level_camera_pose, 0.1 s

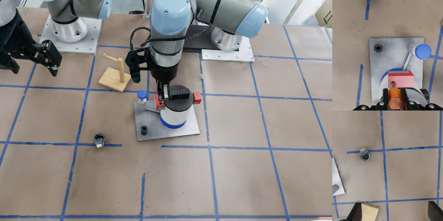R -276 474 362, 2 100 6, -100 1 3, 88. L 39 602 399, 1 100 1, -16 -1 99, 19. Camera 811, 8 87 49, 100 -9 0
R431619340502600506400501503088 L510650350501600501484499599019

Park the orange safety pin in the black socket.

L502647344500600500484500599000
